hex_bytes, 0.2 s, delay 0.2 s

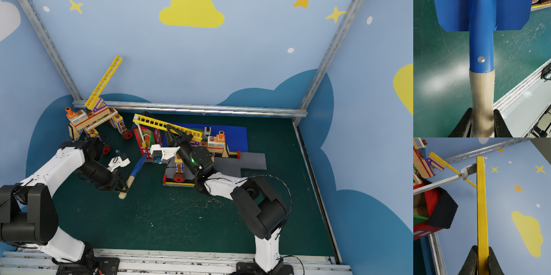R -118 615 531, -61 -26 75, 36 -93 -4, 10. L -282 783 366, 58 81 -13, 78 -59 -20, 24. Camera 901, 3 78 62, 100 -3 0

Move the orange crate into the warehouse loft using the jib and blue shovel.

7FE8057FF7F7801803EF9764806801800800800FFF
